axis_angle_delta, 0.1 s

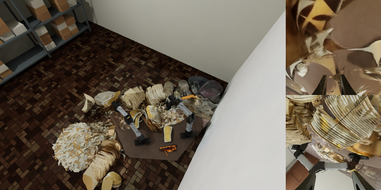R 320 -15 291, 7 69 -72, -73 -45 -51, 61. L 482 604 60, 25 11 -96, -36 -91 -20, 24. Camera -552 382 1973, 55 -8 -83, -15 -99 0

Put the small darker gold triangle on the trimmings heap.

right position: 0.0 0.0 0.0; rotation: 0.58 0.56 0.60 0.1; gripper: 6.2
left position: -5.4 9.7 2.1; rotation: 0.02 -0.27 0.96 21.7; gripper: 1.8
